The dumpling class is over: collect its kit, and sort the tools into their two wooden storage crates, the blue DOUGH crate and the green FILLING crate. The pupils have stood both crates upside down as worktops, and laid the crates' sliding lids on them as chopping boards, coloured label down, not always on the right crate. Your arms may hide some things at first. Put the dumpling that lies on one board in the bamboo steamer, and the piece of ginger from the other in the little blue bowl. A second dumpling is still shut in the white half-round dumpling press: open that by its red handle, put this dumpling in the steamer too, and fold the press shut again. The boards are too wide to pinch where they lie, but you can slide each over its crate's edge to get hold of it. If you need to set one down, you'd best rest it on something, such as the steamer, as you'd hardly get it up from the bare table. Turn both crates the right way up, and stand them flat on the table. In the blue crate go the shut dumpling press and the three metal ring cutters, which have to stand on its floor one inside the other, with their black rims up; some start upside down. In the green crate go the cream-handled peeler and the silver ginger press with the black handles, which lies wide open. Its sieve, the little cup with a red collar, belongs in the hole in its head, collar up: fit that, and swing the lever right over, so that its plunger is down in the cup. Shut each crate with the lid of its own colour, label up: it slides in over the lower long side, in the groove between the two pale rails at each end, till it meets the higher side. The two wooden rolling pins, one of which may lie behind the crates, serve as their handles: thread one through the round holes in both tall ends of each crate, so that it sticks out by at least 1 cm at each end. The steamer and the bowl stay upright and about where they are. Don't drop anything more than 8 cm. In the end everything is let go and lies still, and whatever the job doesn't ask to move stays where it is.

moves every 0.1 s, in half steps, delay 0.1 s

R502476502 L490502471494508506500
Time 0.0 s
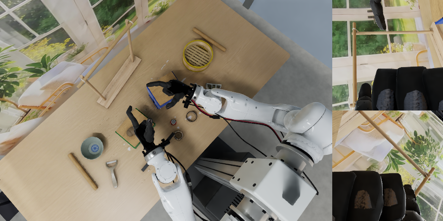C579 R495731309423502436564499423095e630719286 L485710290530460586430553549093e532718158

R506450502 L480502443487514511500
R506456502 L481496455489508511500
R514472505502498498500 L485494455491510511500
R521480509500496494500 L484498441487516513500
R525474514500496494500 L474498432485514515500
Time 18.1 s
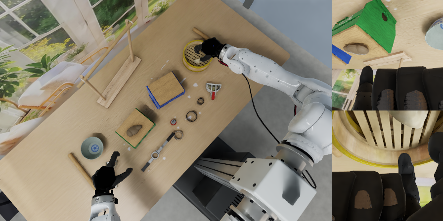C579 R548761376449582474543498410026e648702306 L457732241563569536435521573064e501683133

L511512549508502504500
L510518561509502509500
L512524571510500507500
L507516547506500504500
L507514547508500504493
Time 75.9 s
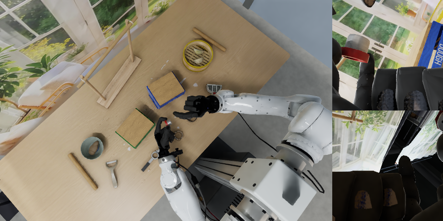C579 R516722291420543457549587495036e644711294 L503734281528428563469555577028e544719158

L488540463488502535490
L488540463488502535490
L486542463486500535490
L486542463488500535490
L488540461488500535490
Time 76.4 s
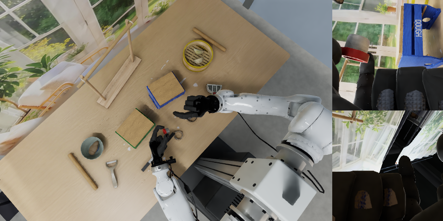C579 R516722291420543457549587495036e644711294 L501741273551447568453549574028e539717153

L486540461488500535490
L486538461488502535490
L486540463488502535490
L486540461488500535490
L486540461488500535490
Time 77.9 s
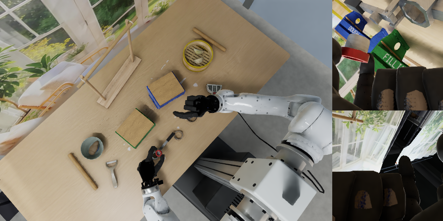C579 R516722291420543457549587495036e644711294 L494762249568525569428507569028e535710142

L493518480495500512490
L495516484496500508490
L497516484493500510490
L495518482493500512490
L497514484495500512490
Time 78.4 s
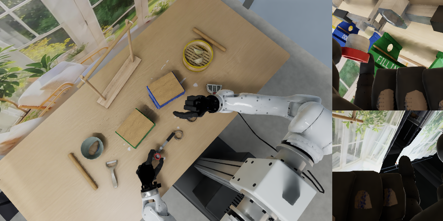C579 R516722291420543457549587495036e644711294 L493764246566533568428503569028e536709141

L497512486497500512490
L497514484495500512490
L497512488496500506490
L499508492
L498506494
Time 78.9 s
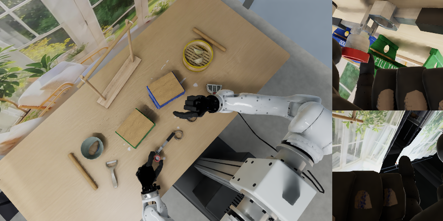C579 R516722291420543457549587495036e644711294 L492766245563539567427499569028e536708140

L498506494
L498506494
L500506496
L500504498
hold
hold
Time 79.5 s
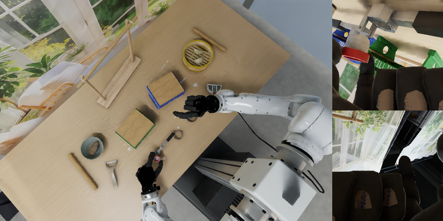C579 R516722291420543457549587495036e644711294 L492766244563539567427500569028e535709141

hold
L497496516506502498490
L494492532512504499490
L490496529508502499490
L489504517
L486512505498496500490
L482518497494492502490
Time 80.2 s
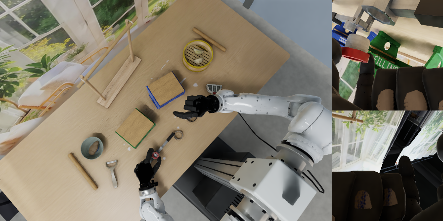C579 R516722291420543457549587495036e644711294 L489767248564537568428497569028e533712145

L490526497494494502490
L496532498
L500530502
L500524502
L504512500
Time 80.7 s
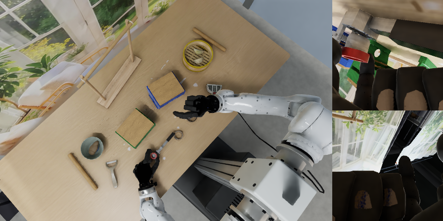C579 R516722291420543457549587495036e644711294 L488773248562539568427498568028e532713146

L504504498
L506504496
L508504497
L508504495
L508504495
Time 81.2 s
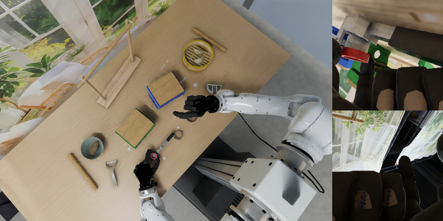C579 R516722291420543457549587495036e644711294 L488773247562538569426497568028e532713147

L504504496
L500504496
L496504496
L494506496
L494506496490500507490
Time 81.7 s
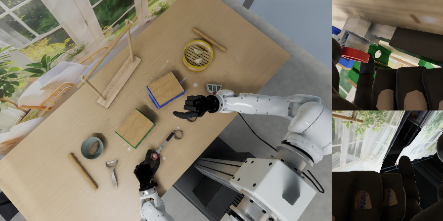C579 R516722291420543457549587495036e644711294 L488774247562539568427498568028e532712145

L498506498481498515490
L504502500477500519490
L506494506481502519490e500482476
L502492506489502513490e495488484
L506496504494502506490
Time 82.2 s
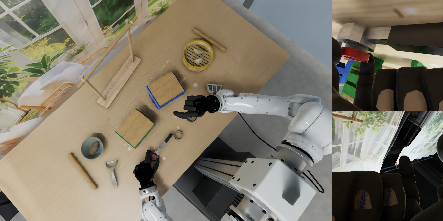C579 R516722291420543457549587495036e644711294 L487775246555557560427499568028e533710142

L506502504496500504490
L504502504496500506490
L504498504
L504496504
L504496504
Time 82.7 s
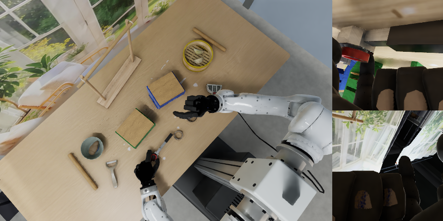C579 R516722291420543457549587495036e644711294 L487777246553561558426500568028e533709142

L504496504
L504496504
L504496504
L502496504
L502498504
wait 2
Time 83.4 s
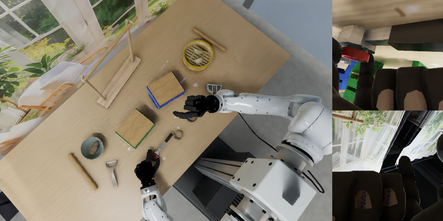C579 R516722291420543457549587495036e644711294 L488776246554561558427499568028e533709142

hold
hold
L500498500500500500514
L500498500500500500511
L498500500500500500507
hold
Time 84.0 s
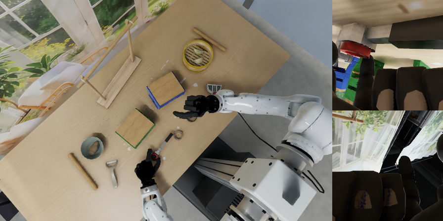C579 R516722291420543457549587495036e644711294 L488776247554561558427499568032e533709141

hold
hold
L500480498
L500458500
L505450510498502500500
L511458517
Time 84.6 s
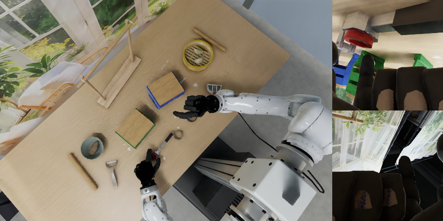C579 R516722291420543457549587495036e644711294 L489770248554561557427501568032e534708140

L520468531494502500500
L527478542488502499500
L539478557490502499496
L542482563492502499500
L537486550494502500500
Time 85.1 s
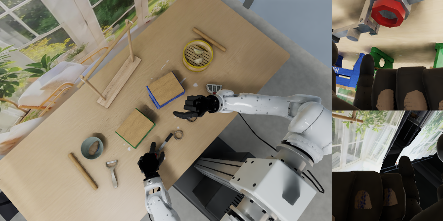C579 R516722291420543457549587495036e644711294 L495766257555566551427509568031e535709141

L535490548
L537496546
L537498544
L528498534
L522498527500500502500
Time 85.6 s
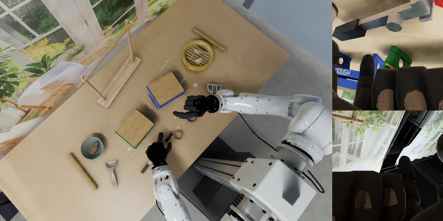C579 R516722291420543457549587495036e644711294 L503766267555567550428509568031e537713147

L519502521
L517500519e496504508
L511500515e494504506
L511500513
L509502511
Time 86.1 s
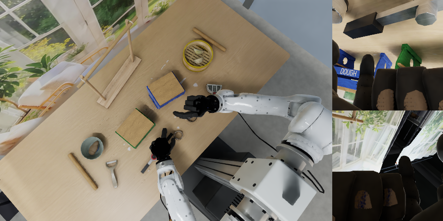C579 R516722291420543457549587495036e644711294 L507766272555567550427508568031e538715149

L511504511
L509506511
L506506506
L502506500
L500506498
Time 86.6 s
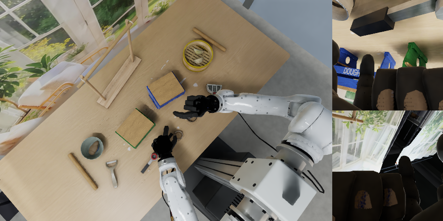C579 R516722291420543457549587495036e644711294 L509766274555567550428508568031e538716151

L500506498
L500506498
L500506498
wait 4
L502512502
L506524506
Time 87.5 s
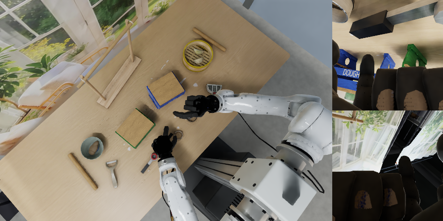C579 R516722291420543457549587495036e644711294 L509767274555567550427508568031e538716151

L507538508
L509544511
L506528504498500500471
L502508502498500500471
L498500500500500500491
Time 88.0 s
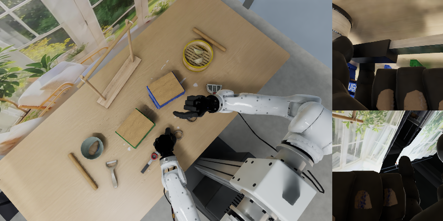C579 R516722291420543457549587495036e644711294 L510774275555568550427509568013e539717154

L498500500500500500491
L498500500500500500491
L498484498513500491491
L496468496523500481491
L493470492523500481491
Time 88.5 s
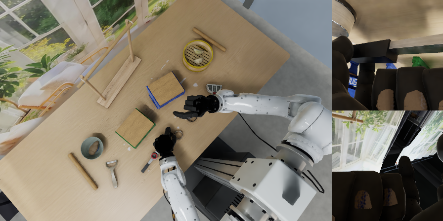C579 R516722291420543457549587495036e644711294 L511770276559559555428508569013e539717154

L491474491521500485491
L493478492519500487491
L493480490517500487491
L493480490515498487491
L491480489515498487491
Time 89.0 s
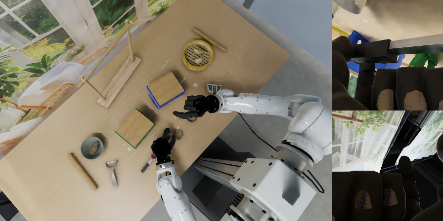C579 R516722291420543457549587495036e644711294 L509764274566540563429505570013e539716152

L491478489519500487491
L489478487521500485491
L487478487521500483491
L485476485521500483491
L487484489515498491491
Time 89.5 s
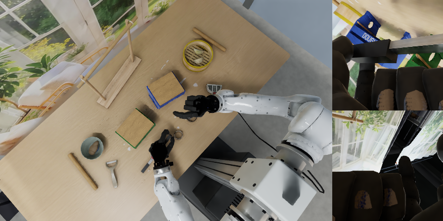C579 R516722291420543457549587495036e644711294 L508758271571518569430502571013e538716152

L490492493508498497491
L496496498504500498523
L496498500500500498523
L496498500500500498514
hold
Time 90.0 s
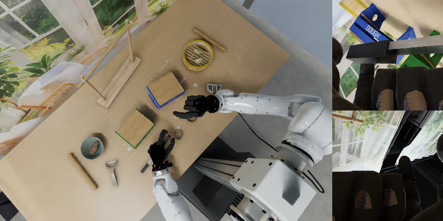C579 R516722291420543457549587495036e644711294 L507757271571514569430502571029e538716152

hold
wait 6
L502480494500500506500
L505460488499500514500
L517458485500502526500
L525468484500504536500
